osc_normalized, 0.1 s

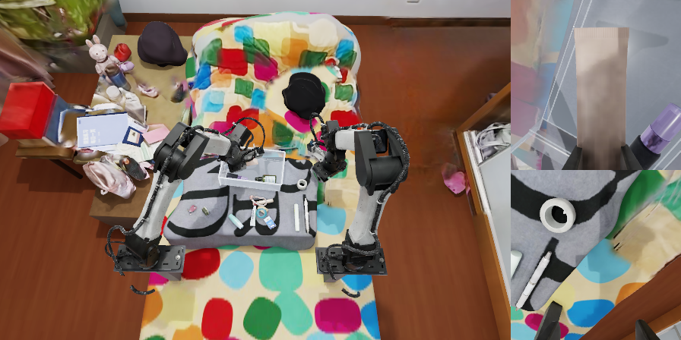R 315 -272 133, -1 0 -100, 57 -82 0, 54. L 404 58 61, 25 -11 -96, -93 -30 -21, 25. Camera -188 -24 1132, 47 1 -88, 1 -100 -1

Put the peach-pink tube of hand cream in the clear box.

[0.000, 0.000, 0.000, 0.000, 0.000, 0.000, -0.16, 0.012, 0.006, -0.071, -0.011, -0.014, -0.104, 1.00]
